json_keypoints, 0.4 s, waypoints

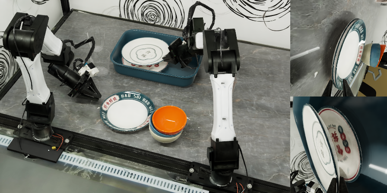R 450 0 77, 18 75 -64, -20 -61 -77, 4. L 189 188 53, 3 -82 -57, 2 -57 82, 16. Camera -765 -302 1089, 68 22 -70, 31 -95 0
{"right": {"points": [428.3, -89.1, 154.1, 452.7, 7.7, 86.6, 448.0, -6.8, 68.3]}, "left": {"points": [185.5, 286.3, 121.9, 189.7, 177.7, 67.9, 189.0, 198.0, 38.8]}}

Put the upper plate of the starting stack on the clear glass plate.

{"right": {"points": [427.4, -90.6, 136.7, 451.5, 6.5, 69.8, 448.1, -5.5, 54.2]}, "left": {"points": [184.9, 275.5, 110.5, 188.8, 167.4, 55.6, 188.1, 187.9, 26.7]}}
